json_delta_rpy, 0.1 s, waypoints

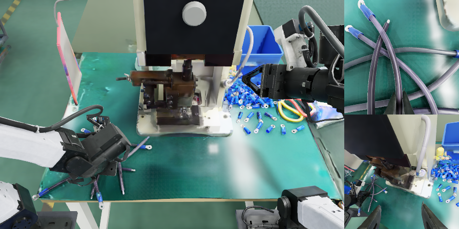R 216 -210 302, 70 50 -50, 38 -86 -33, 55. L 197 156 22, 59 0 -81, -8 -100 -6, 7. Camera -252 -15 708, 67 -2 -74, -2 -100 2

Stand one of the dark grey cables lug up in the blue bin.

{"right": {"position": {"x": -10.4, "y": 19.6, "z": -0.3}, "rotation": {"roll": 5.1, "pitch": -2.1, "yaw": 3.9}, "grip": 0.59}, "left": {"position": {"x": -9.1, "y": -15.1, "z": 48.4}, "rotation": {"roll": -3.9, "pitch": -4.3, "yaw": 2.0}, "grip": 0.00}}
